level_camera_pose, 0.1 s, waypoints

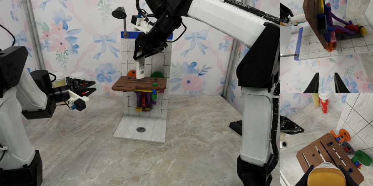R 4 130 646, -51 72 48, 69 0 73, 42. L -192 258 659, 87 -6 50, -4 98 19, 25. Camera 484, 0 40 92, 100 -1 0
R501532411449572548569500573042 L452565415587494550496598519025

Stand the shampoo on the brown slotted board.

R501536411449571548569500572031 L452565415587494549496598520024
